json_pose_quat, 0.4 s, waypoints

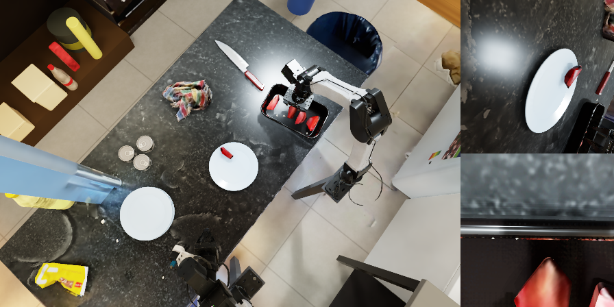R 349 -370 47, 0 0 -100, -95 -30 0, 48. L 233 225 163, 58 -50 -65, 51 -40 76, 19. Camera 213 137 1143, 16 -16 -97, -71 -71 0
{"right": {"position": [0.349, -0.370, 0.047], "rotation": [0.000, -0.807, 0.590, -0.002], "gripper": 0.048}, "left": {"position": [0.233, 0.225, 0.163], "rotation": [0.384, 0.820, 0.389, 0.171], "gripper": 0.019}}

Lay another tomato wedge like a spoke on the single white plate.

{"right": {"position": [0.351, -0.370, 0.023], "rotation": [-0.004, -0.813, 0.583, 0.004]}, "left": {"rotation": [0.385, 0.820, 0.388, 0.170], "gripper": 0.020}}
